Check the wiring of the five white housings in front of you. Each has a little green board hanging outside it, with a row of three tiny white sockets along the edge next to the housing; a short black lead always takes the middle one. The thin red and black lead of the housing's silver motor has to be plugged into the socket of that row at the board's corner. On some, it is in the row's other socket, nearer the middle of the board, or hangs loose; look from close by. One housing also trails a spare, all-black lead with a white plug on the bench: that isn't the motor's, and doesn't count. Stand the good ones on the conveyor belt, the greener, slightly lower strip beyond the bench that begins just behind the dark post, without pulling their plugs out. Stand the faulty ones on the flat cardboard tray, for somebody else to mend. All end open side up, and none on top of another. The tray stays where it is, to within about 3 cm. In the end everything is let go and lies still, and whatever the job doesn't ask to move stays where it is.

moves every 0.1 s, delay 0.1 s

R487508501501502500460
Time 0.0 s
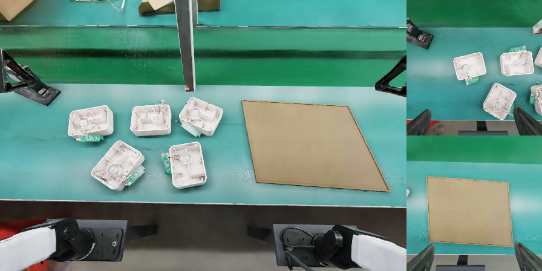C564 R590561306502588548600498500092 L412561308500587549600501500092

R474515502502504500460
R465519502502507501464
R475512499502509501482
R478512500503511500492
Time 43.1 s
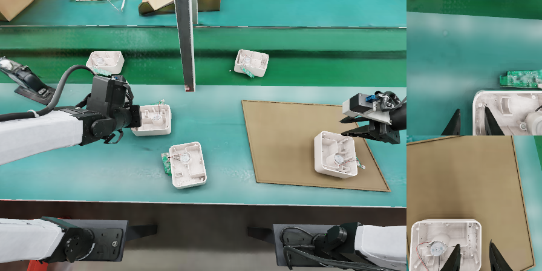C564 R595607309455587523523486596031 L442627333495579562600500507025

hold
hold
L500500500500500500476
L500500500500500500476
L500500500500500500493
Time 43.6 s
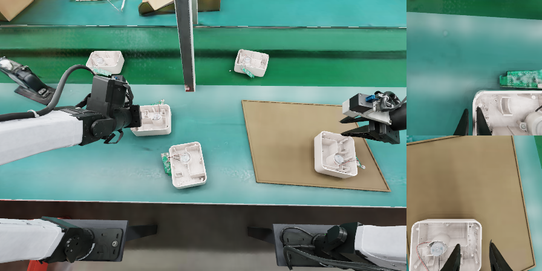C564 R595607309455587523523486596031 L442627334495578562600500507005

hold
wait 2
R489500496500499500500 L499488502501500500498
R477501493499497500500 L498475506502500499498
R468501489499497500500 L497466515501499500498
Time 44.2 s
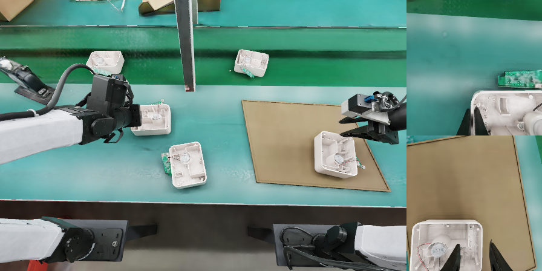C564 R593608308454587521521488597031 L442627334495579561600501507003

R468496489500497498500 L497458525
R466495489501498498500 L496461539504500499498
R464497489501498498500 L492476544
R462499487500498498500 L490493543499500500498
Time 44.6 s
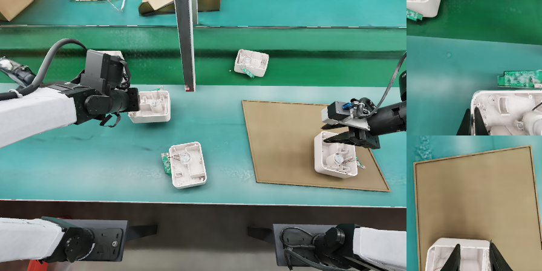C564 R580609304453587515514490598031 L442616342494578562600501508003

R473498491 L493500529
R474498491500500498500 L494497531
R471499491500500498500 L494494535499502498498
R464499488500498498500 L493495543
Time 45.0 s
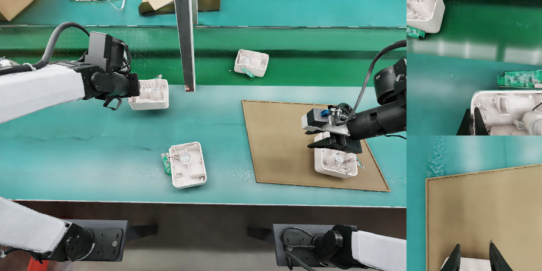C564 R569609301453587512509492599031 L440616354492579560599502510003

R473498491 L494497533
R473499491500501499500 L494499532500501498498
R470500490499500499500 L494500535
R464500487499499499500 L492501542499501498498
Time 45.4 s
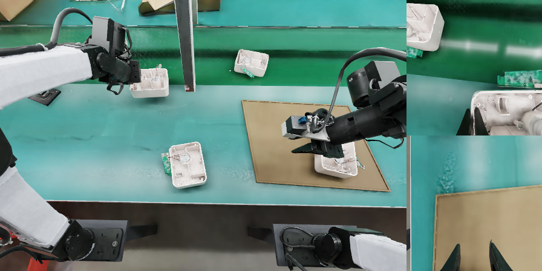C564 R558610297453588508504493600031 L439616366492580560599502511003

R473499491 L492501531
R474499491500502499500 L492503531
R470499491500501499500 L493504535
R464499488499499499500 L492506542500501498498
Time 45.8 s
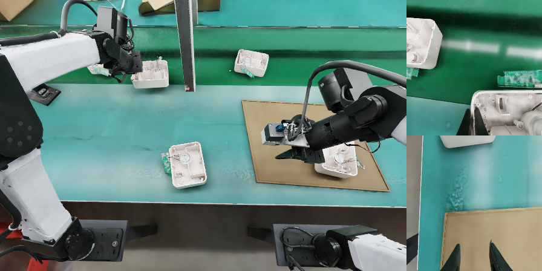C564 R546610293454589504498495600031 L438618378491580559599502511003

R474499492 L491507530
R474499492500502499500 L491507530
R470500492500501499500 L491505534499501499498
R463501489499499499500 L491506543
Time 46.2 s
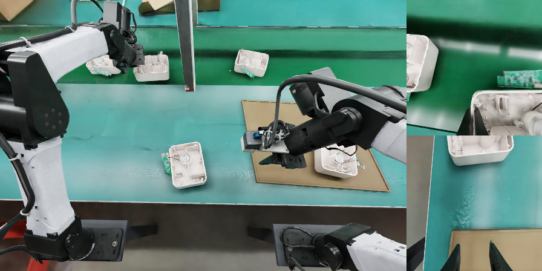C564 R535610289454589501493496600031 L437622389491581558599503512003

R473501493 L491506532
R475501496499502499500 L491509522
R473498498501502500500 L492509516
R467496497501500500500 L493512512
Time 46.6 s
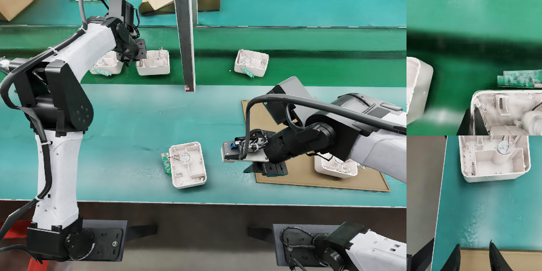C564 R525612284456590496489499599031 L436626399490581557599503513003

R465494498501500500500 L493518506
R461493499502500501500 L493514502
R458493498502500501500 L493511498497501498498
R460493497502500501500 L493510497496501498498
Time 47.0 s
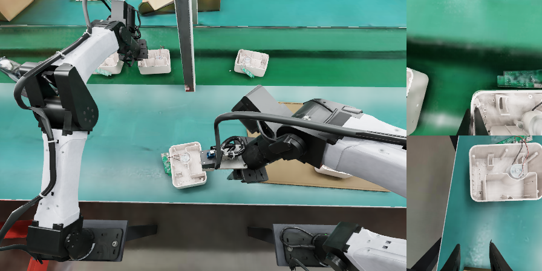C564 R514613280458591492484501599031 L436628402490580560599503513003

R466493499502500502500 L493509497497501498498
R471493501502501502500 L494503500
R474493503502501502500 L494501500
R476492503503501502500 L495501500
